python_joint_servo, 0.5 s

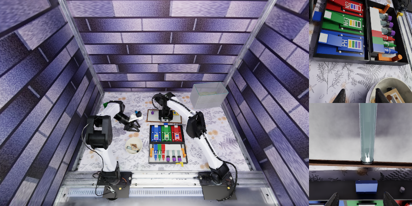R joints 37 146 141 -87 -3 38, 378 -16 59, -7 0 -100, -2 -100 0, 55. L joints -1 106 75 -78 49 92, 274 177 125, -21 -74 -64, -96 2 29, 39. Camera -143 68 886, 65 0 -76, 0 -100 0
right.servo_j([0.639, 2.556, 2.453, -1.527, -0.050, 0.657])
right.gripper.move(0.055)
left.servo_j([-0.011, 1.848, 1.313, -1.367, 0.859, 1.599])
left.gripper.move(0.039)

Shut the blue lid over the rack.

right.servo_j([0.625, 2.561, 2.462, -1.560, -0.073, 0.630])
left.gripper.move(0.040)
